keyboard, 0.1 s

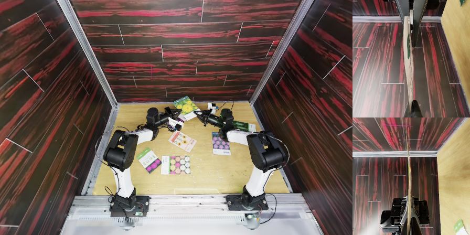R 104 662 568, -86 0 51, 0 100 0, 4. L 13 662 581, 85 1 53, 0 100 -1, 3. Camera 892, -1 78 63, 100 2 0

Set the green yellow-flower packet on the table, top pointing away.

R> d4 r9 s2 i1 z14 L> d1 f1 s1 x3
